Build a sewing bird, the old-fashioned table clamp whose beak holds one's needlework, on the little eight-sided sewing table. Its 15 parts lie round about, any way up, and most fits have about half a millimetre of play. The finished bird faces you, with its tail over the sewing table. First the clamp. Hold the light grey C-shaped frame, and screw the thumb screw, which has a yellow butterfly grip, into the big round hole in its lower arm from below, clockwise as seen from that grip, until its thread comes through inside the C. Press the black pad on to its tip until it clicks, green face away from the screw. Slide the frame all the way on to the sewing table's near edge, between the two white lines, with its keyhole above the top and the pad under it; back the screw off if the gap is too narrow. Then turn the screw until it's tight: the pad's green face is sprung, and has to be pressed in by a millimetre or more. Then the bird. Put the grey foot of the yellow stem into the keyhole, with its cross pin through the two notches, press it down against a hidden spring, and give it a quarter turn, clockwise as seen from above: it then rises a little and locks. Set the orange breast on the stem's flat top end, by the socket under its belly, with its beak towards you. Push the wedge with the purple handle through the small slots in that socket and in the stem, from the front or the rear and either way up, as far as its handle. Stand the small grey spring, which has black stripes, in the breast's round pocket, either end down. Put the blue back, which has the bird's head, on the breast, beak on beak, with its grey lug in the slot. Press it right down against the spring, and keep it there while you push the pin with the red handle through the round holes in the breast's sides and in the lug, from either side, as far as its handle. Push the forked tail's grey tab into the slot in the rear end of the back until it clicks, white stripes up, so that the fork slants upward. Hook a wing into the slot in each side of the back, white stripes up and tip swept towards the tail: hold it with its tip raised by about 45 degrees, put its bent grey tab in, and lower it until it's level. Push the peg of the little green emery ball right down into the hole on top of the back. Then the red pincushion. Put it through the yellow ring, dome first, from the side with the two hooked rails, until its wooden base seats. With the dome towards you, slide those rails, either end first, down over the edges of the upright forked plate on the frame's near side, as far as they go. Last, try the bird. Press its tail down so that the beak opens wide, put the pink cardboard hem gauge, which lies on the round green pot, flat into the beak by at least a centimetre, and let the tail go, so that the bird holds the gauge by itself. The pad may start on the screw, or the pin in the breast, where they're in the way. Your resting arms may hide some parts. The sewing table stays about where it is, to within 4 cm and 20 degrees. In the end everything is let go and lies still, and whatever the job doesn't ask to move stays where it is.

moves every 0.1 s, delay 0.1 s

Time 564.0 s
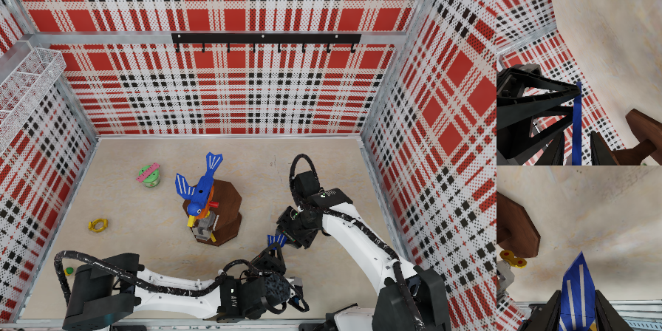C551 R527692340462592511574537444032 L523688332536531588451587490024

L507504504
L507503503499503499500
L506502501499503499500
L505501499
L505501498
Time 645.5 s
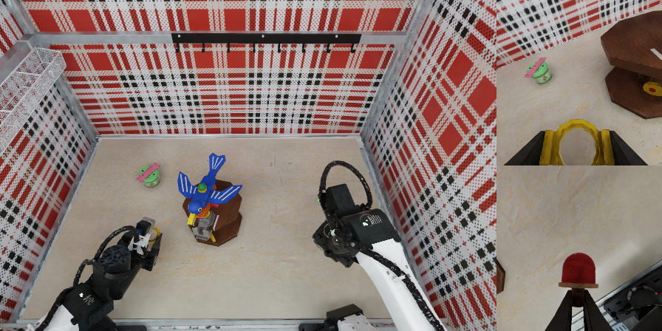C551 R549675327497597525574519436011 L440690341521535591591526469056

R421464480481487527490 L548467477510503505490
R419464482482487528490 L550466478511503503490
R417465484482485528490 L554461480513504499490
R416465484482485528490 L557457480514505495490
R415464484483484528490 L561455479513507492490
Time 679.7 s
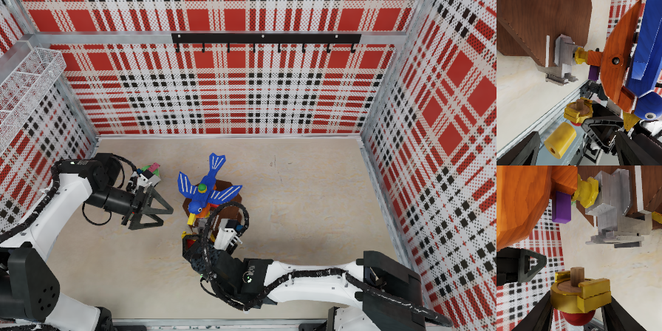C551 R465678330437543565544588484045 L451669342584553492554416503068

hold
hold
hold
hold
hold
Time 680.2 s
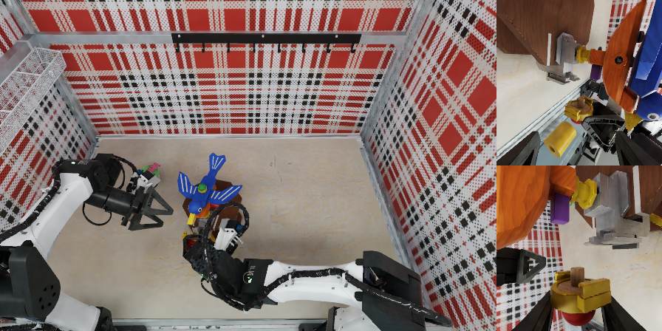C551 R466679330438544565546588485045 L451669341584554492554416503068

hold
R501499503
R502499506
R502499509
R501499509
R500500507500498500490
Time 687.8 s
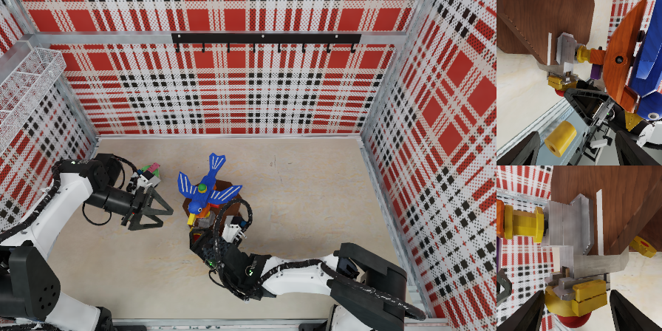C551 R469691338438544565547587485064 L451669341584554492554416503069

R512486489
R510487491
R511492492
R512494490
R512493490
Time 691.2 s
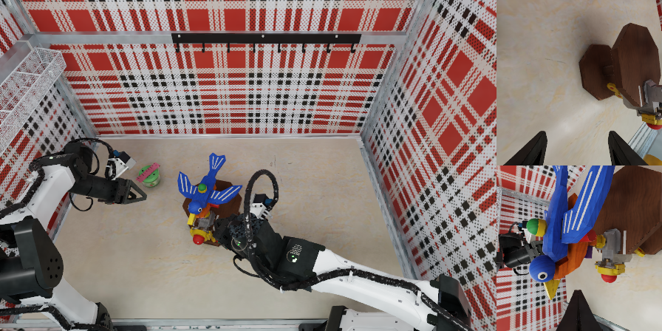C551 R484656337437546563553584492000 L419685371558576529580454461056

R498455528504474478500 L442533565540507527500
R492469530504469474500 L445531566539506526500
R487490538503467471500 L465526555530505520500
R486501544502466471500 L483520545521503515500
R486510549502469475500 L496512532514502509500
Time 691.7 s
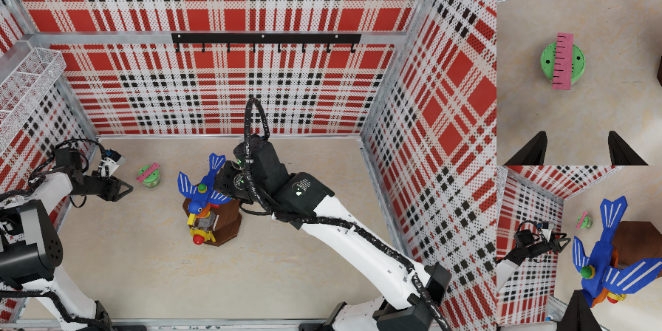C551 R483637357437558551573568513000 L402699390542573553584491446056

R487514550502471479500 L502509524510501506500
R491520537501476484500 L502506515507501504500
R494522528500480488500 L501505509504500503500
R498523512499485492500 L499504505503500502500
R498519505499489496500 L500505503
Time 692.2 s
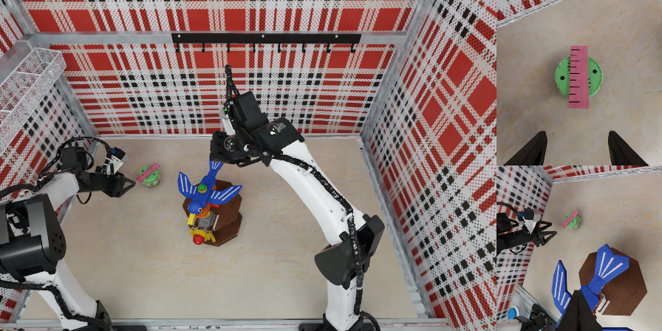C551 R479643375440570538580551531000 L402700396540571558583498445056

R498512501499492499500 L500505503
R497508502499495500500 L500505502
R498504503500496501500 L501506502
R498503503500497502500 L501505502
R498503503500497502500 L501505502
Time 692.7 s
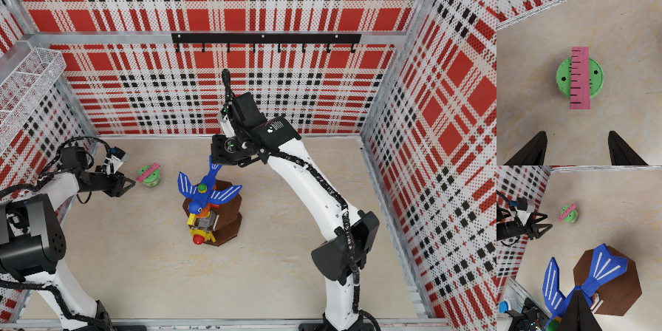C551 R480646374440572536580549534000 L402699396540571558583498445056

R498501503500497502500 L501506502
R497496504501497503500 L501506502
R497495504501497503500 L501506502
R497495504501497503500 L501505501
R498495504501497503500 L501505501
R498495504501497503500 L501505501
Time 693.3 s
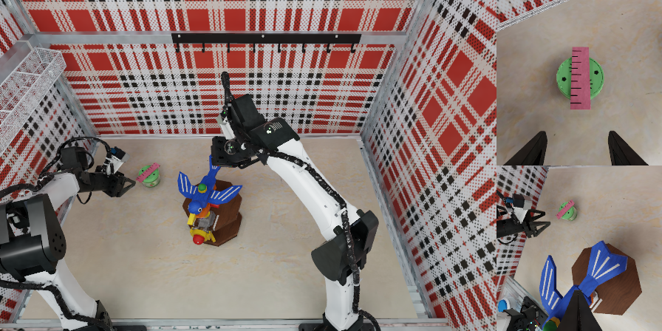C551 R480647374441573534580549534000 L402700396540571558583499445056

R498495505501497503500 L501504502
R498495505501498503500 L501504501
R497495504501498503500 L501504501
R497495504501497503500 L501504501
R497495504501498503500 L501504501
R497495504501498503500 L501504501
R497495504502498503500 L501504501
R497496504501498503500 L500503501
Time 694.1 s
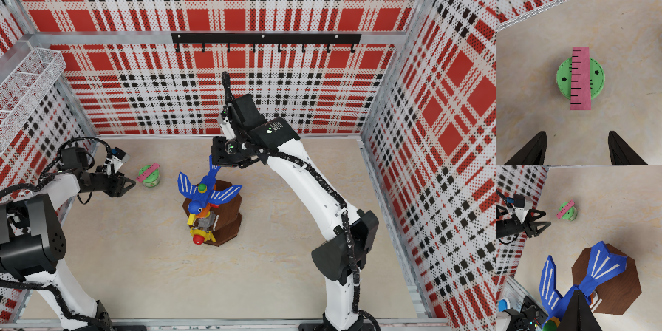C551 R480647374441573534580549534000 L402700396540571559583499445056

R497496504501498503500
R497496504501498503500
R497496504501498503500
R497496504501498503500
R497496504502498503500
R497496504502498502500
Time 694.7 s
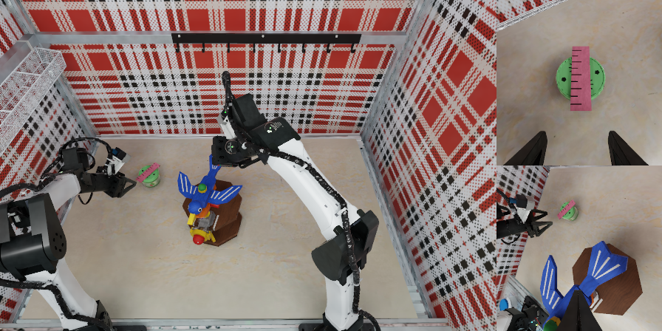C551 R480647374439572534579550534000 L402701396539571559583500445056

R498497503
R498499502
R499499502
R499499502
R499499502 L505506505
R499499502 L509511509499500500500
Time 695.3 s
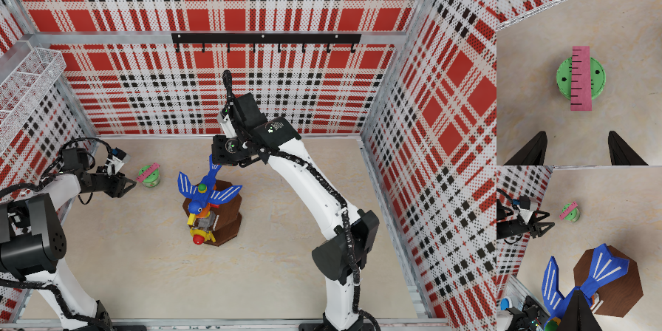C551 R479646374439571534579551535000 L402701397539571559583500445056

R499499502 L511513511
R499499502 L508508509
R499499502 L504503510
R499500502 L502499511
L503501511
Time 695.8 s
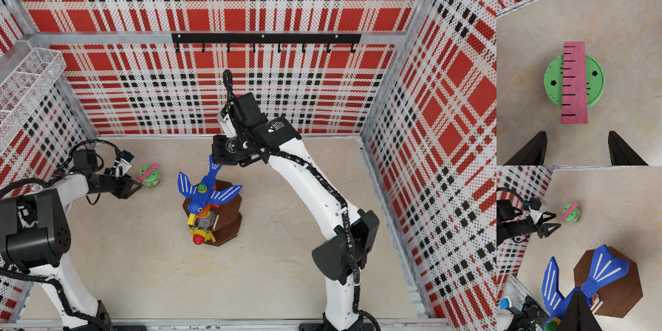C551 R479646375438571534578551536000 L406707399539572557583499444056

L504501511
L503499511
L503498512
L502497512
L502495511
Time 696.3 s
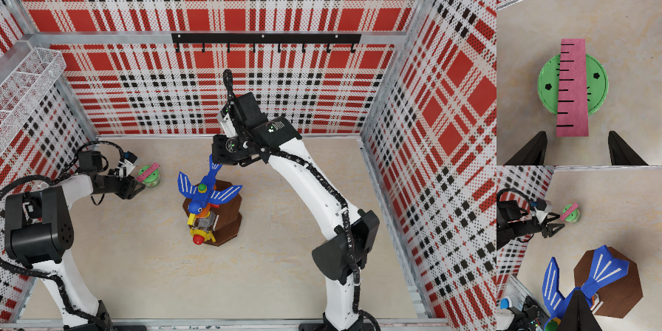C551 R479646375438571534578551536000 L407711400540573556583499444056

L500492510
L499490510
L499490509
L499490509
L499490508
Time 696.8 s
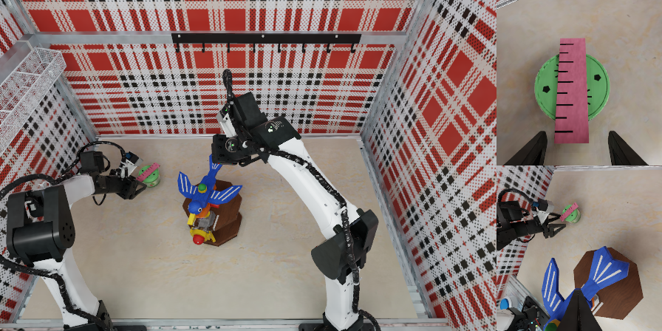C551 R479646375438571534578551536000 L408711401539572556583499444056

L500490508
L499490508
L499490508
L499490508
L500490508
L500491508
L500492506
L500494505
L500494504
L500494505
L500494504
L500494505
L500495504
L500495504
L500495504
L500495504
L500495504
L500495504
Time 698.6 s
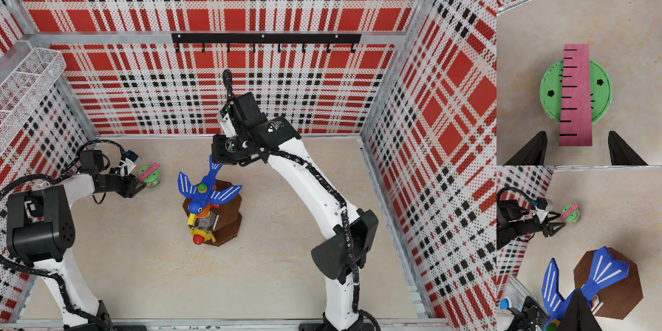C551 R479646375438571534578551536000 L407710402539572558583499444056

L500496503
L501498502
hold
hold
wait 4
L499500500499500501460
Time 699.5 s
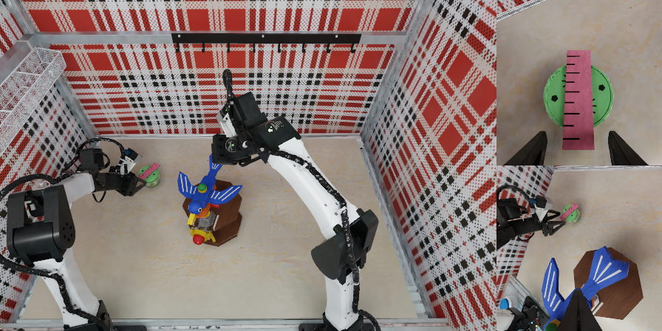C551 R479646375438571534578551536000 L408709403539571558583500445056

L500500500499500501460
L500500499499500500464
L501502497499500500476
L500503496498500500477
L500503496498500500477
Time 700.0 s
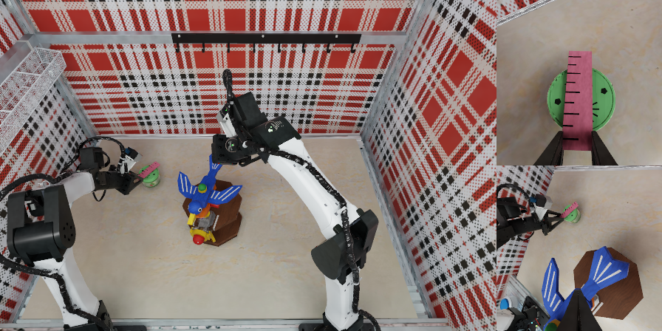C551 R479646375438571534578551536000 L407708403538571559583501445025

L500503496
L500503496
L501503496
L501503496
L501503496
L501502497
L501502497
L501502497
L501502497
L501502497
L500502497
L501502498
L501501498
L500501498
L500502498
L500501498
L500501498
L500501498
L500501498
L500501498
L500501498
L500501498
L500501498
L500501498
L500501498
R500507502 L500491498
R500514504 L500481498
R501520506 L506462487
R502521506 L512444477
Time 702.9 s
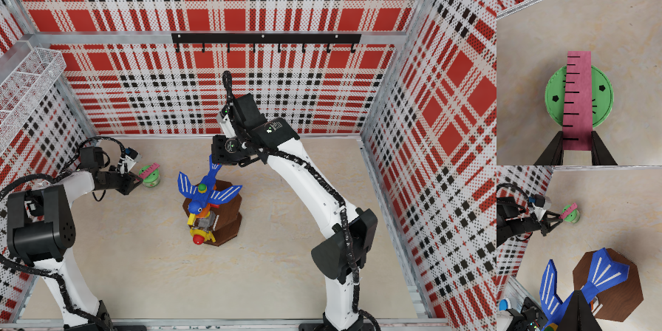C551 R479651376439572533579550535000 L408708402539573556583498445025

R502508504 L522430461
R501498501503499502500 L530427448503499500490
R500493499503499502500 L535438437
R501493498 L534449434497496499490
R502494497 L532454435496495499490
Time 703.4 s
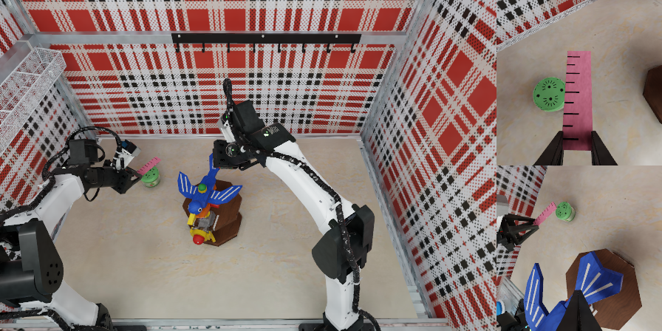C551 R479654378439572533579550535000 L420680384539570559582502443025

R502494497 L530455434495495499490
R502494497 L529456433495494500490
R502495497 L528457432495494500490
R502495497 L526462431495493500490
R502495497 L523465432497493500490
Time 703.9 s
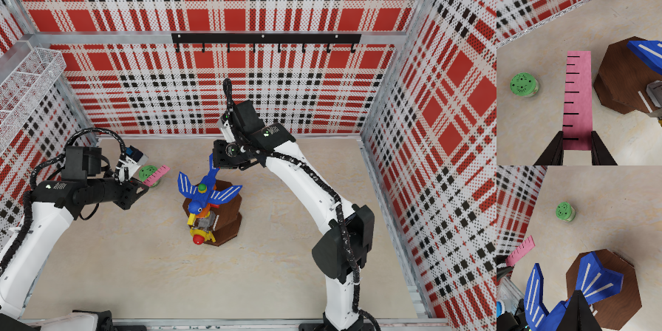C551 R479654378439572533579550536000 L436661359539572558582501443025

R502495497 L519476430497492500490
R502495497 L516484430497490500490
R502495497 L511492436497489501490
R502495497 L506497443497487501490
R501497498 L500500458498486501490
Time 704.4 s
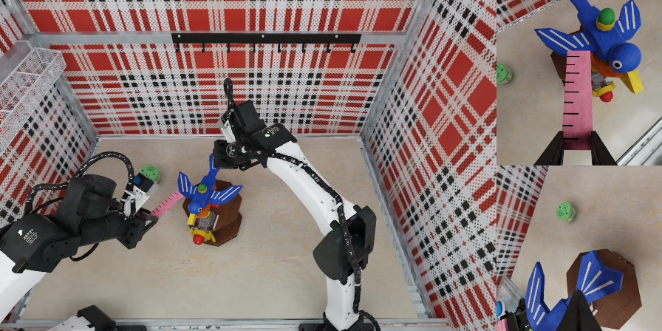C551 R479653377438571534578551536000 L449654329541574554580500440025

L496499469499485500490
L494497477501484499490
L494494480502485498490
L497492477503486498490
L498491477503486497490
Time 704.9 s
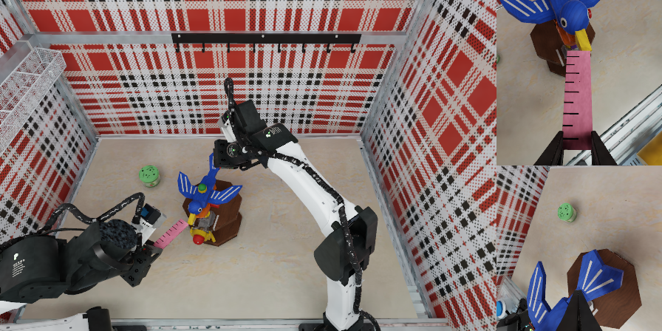C551 R479653377438571534578551536000 L453655313537576553581501442025

L501493480503486497490
L502498487502485498490
L499499502503486498490
L496498513504488497490
L495495516504491496490
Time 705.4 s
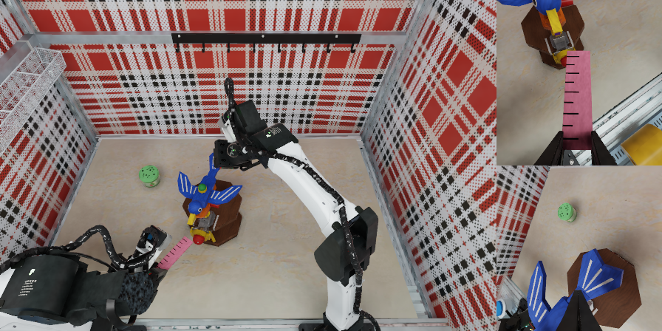C551 R480653377438571534578551536000 L457656305532577555585502447025

L495494513504494496490
L497495508504497497490
L498496506504498497490
L498496506504498497490
L498496506504498497490
L498497506504498498490
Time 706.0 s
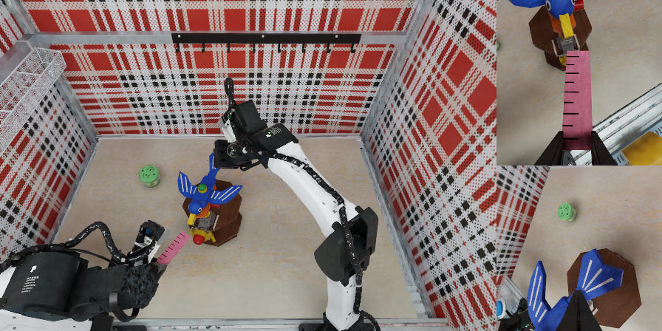C551 R480653377438571534578551536000 L457655306532577556587500450025

L498497506504498498490
L498497506504498498490
L498497506504498498490
L498497506504498498490
L497497506504498498490
L498497505503498499490
L499497504
L499498503
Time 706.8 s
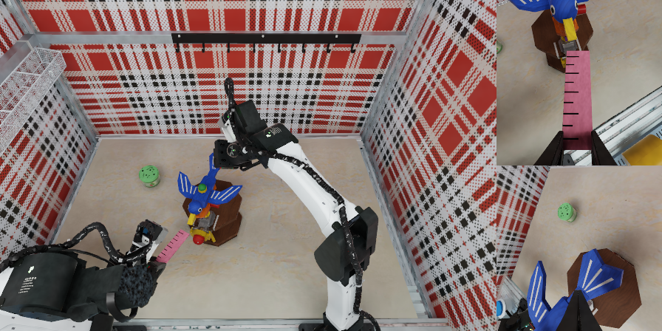C551 R480653377438571534578551536000 L456655307532575558587500451025

L500498503
L500498503
L500498503
L500498503
L500498503
L500498502
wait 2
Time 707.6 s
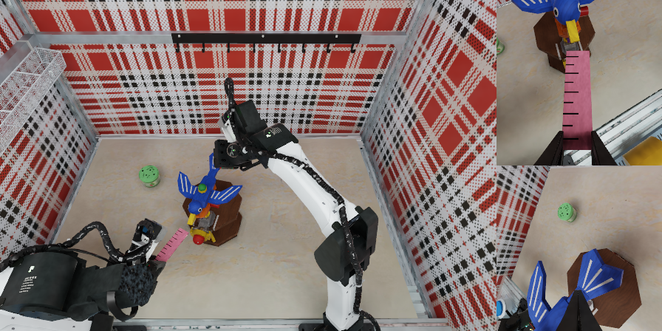C551 R480653377438571534578551536000 L456655308531575559588501452025

hold
R500506502 L501499503
R500511504 L502500505501501499490
R501515505 L503501507
R501513507 L503502506
R500508507 L503503505501502499490
R500504506 L504503504500503499490
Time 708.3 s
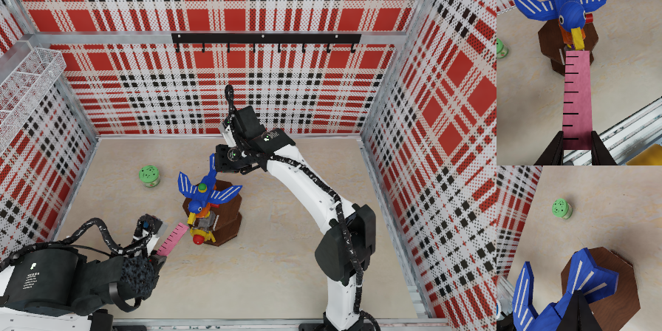C551 R480659378439572532579551536000 L456655311531573561588502453025

R501505506 L505503504500504498490
R502507506 L505503504499503498490
R502506506 L505503501499504498490
R502506506 L505502498498504499490
R502507506 L504502496498503499490
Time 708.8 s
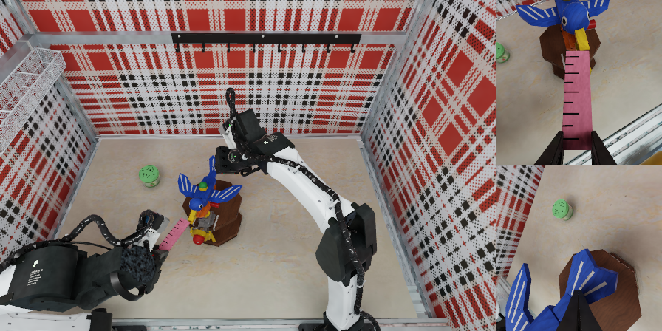C551 R479661379437571533577551537000 L456655314532572562588502453025

R502507505 L503502496498503499490
R503509505 L503502496498502499490
R503509505 L503502496498502499490
R503509505 L503502496498502498490
R503507504 L502502496498502498490
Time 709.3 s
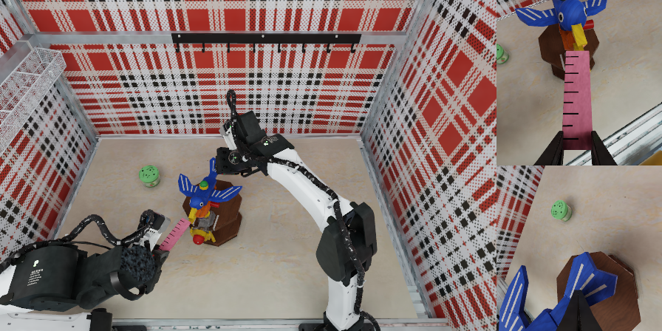C551 R480663380437570533577552537000 L457655314532572562588502452025

R502504503 L502502496498502499490
R503505502 L502503496498502499490
R503505502 L502503496498502499490
R503505502 L502503496498502499490
R503504502 L502503496498502499490
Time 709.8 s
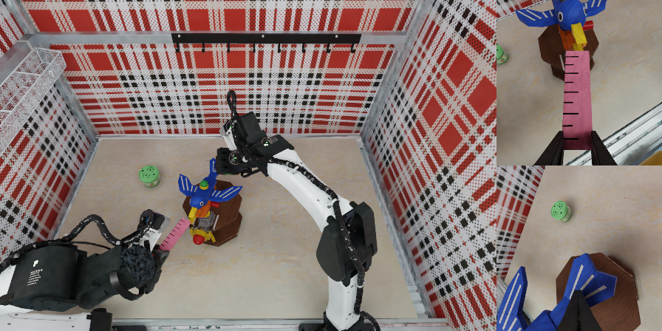C551 R479663380437570533577552537000 L457655314532572562588502452025

R503504502 L502503496498502499490
R503505502 L502503496498502499490
R503504502 L502502497
R503504502 L501501497
R503504502 L501501498
R503504502
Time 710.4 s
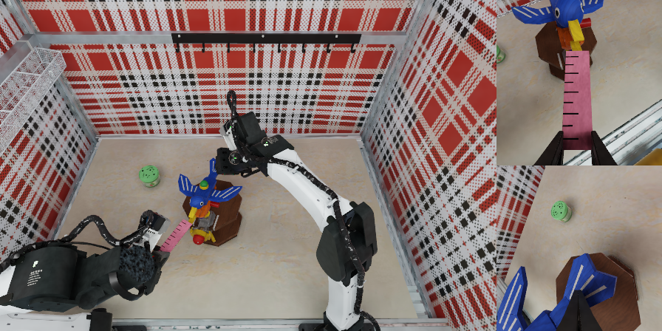C551 R479663380437570533577552537000 L457655313533572561587501451025

R503504502
R503504502
R503504502
R502504502
R502504501
R501504500
R501504500
R501504500
R501504500
R501504500
R501504500
R501504500
R501504500
R501505501 L501501503
R502507502 L502502505499500499490
R502507502 L502502507
R502507501 L503502508500501498490
R501506501 L504501507
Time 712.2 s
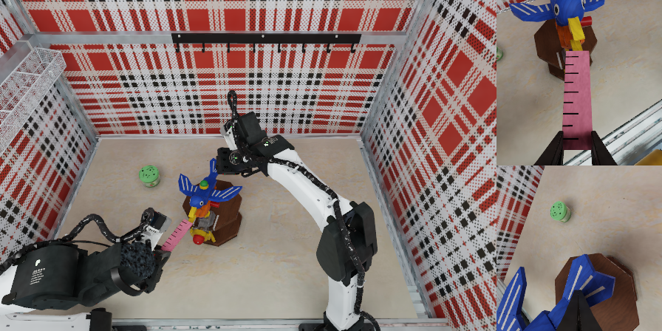C551 R480664381437570534577551537000 L457657315534573560588499452025

R502506501 L504501507
R502506501 L505500507
R502506501 L505500508
R502506501 L504500505
R502506501 L503500503
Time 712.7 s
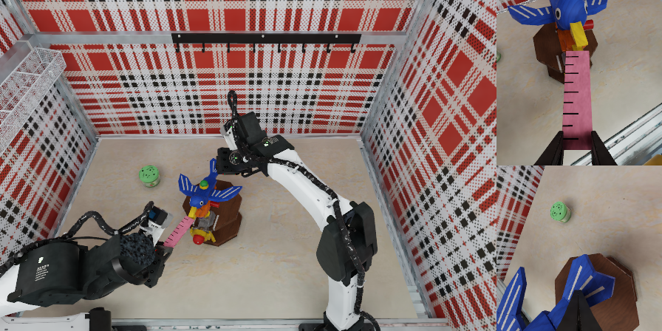C551 R480664381437570534577551537000 L458657317535572560587498451025

R501506501 L503500502
R501506500 L502500502
R501506500 L501500502
R501506500
R501506500
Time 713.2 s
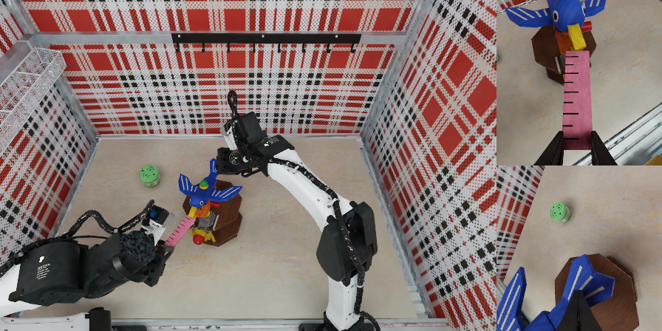C551 R480664381437570534577551537000 L458657317536572559587498450025

R502506500
R501506500
R501506500
R502505500
R502506500
R501506500
R501506500
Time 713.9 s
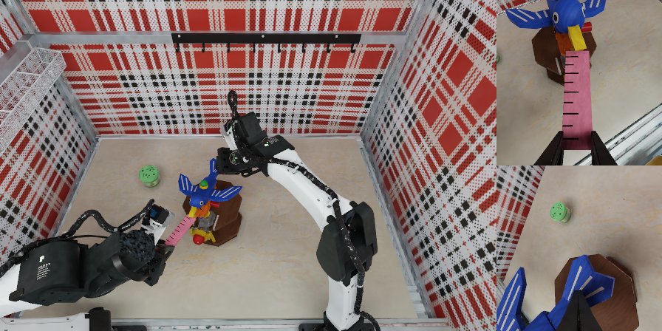C551 R480664381437570534577551538000 L459657318536572559587498450025

R501506500
R502506500
R502506500
R501506500
R501505500
R501506500
R502506500
R501506499
R501506499
R501506499
R502506499
R501506499 L500501500
R502505499 L500501501500500501490
R501502498 L501502502
R501499497 L501502502501500502490
R501496496 L501501502
R501493495 L500501502
R500491494 L500501502
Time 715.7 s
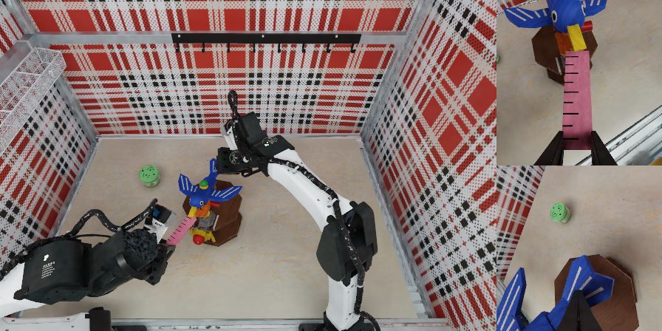C551 R480664381437570534577551537000 L459658318535573559587499450025

R499488494
R498486494
R496483493
R494480493
R493478492
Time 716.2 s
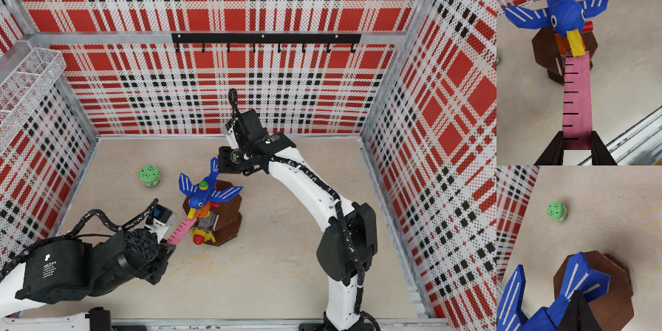C551 R482662380440572534579549535000 L459658318535572560587500450025

R493480494
R492482494
R492483494
R491481494501499503500
R489479494501499503500
